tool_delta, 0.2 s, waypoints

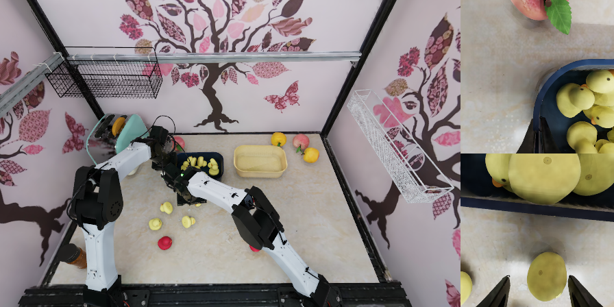R -153 759 403, -6 96 28, 99 2 14, 64. L -268 745 560, 10 93 34, 99 -12 4, 6. Camera 796, 0 76 65, 100 0 0

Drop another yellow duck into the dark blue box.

R496505517498497498501 L500500500500500500494
